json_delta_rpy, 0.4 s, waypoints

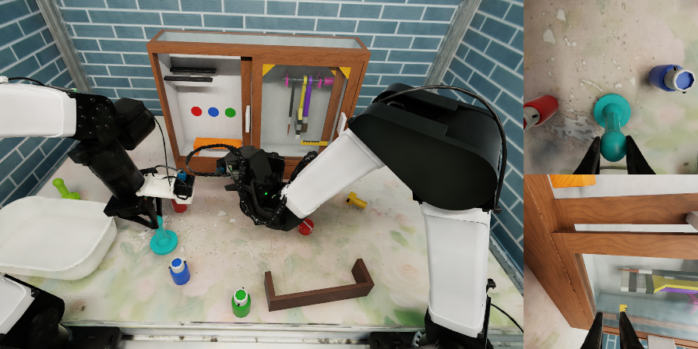R 381 -49 115, 96 -21 -19, 19 -5 98, 16. L 212 190 91, -2 -25 -97, -100 -1 2, 25. Camera -118 -12 522, 74 -2 -68, 1 -100 3

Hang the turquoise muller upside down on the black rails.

{"right": {"position": {"x": -9.5, "y": 1.7, "z": 18.3}, "rotation": {"roll": 15.8, "pitch": 2.7, "yaw": -2.5}, "grip": 0.24}, "left": {"position": {"x": -6.8, "y": 28.9, "z": 59.3}, "rotation": {"roll": -5.8, "pitch": -7.5, "yaw": 1.1}, "grip": 0.00}}
